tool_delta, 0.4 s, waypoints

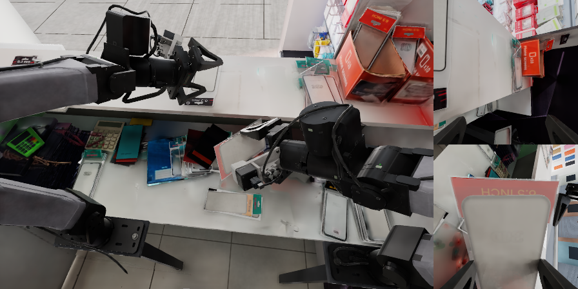R 52 411 257, -69 51 51, -19 -81 55, 70. L -36 347 416, 82 42 38, 47 -88 -6, 91. Camera 804, -4 84 54, 100 5 0

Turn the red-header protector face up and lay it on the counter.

R499591492468520481494 L484535491467493486501
